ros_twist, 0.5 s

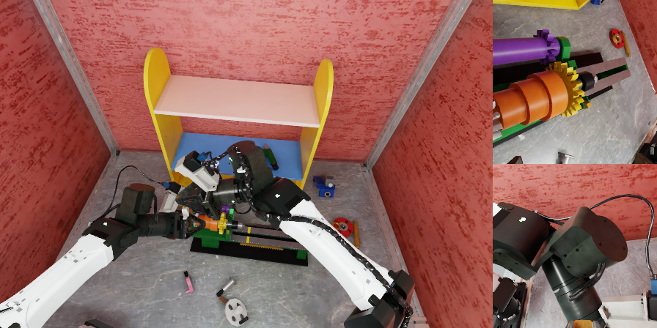R 260 111 388, 0 95 -32, 99 -3 -11, 13. L 291 107 212, 37 -75 -55, -36 -66 66, 71. Camera -60 -33 882, 66 0 -75, 4 -100 3

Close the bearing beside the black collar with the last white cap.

right_twist: {linear: {x: 0.093, y: -0.069, z: -0.046}, angular: {x: 0.19, y: 0.37, z: -0.02}}
right_gripper: {position: 0.000}
left_twist: {linear: {x: 0.000, y: -0.001, z: 0.002}, angular: {x: -0.01, y: -0.01, z: 0.00}}
left_gripper: {position: 0.070}
